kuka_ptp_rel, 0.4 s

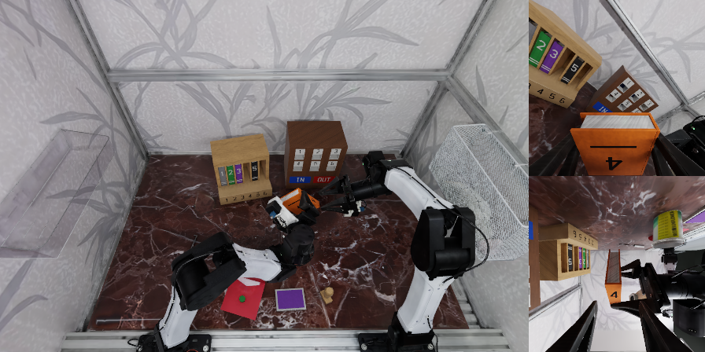R joints 4 111 90 -65 -65 96, 366 -130 191, -2 91 -41, -100 -1 2, 56. L joints -60 115 60 55 -61 -45, 366 -37 189, 100 1 0, 1 -71 71, 79. Camera -119 59 889, 64 0 -77, -1 -100 0

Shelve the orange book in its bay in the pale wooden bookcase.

R: PTP_REL {A1 1.55, A2 -0.44, A3 -1.84, A4 4.86, A5 0.23, A6 3.73}
R: GRIP(55.7)
L: PTP_REL {A1 0.00, A2 -0.14, A3 0.00, A4 0.00, A5 0.00, A6 0.00}
L: GRIP(38.4)
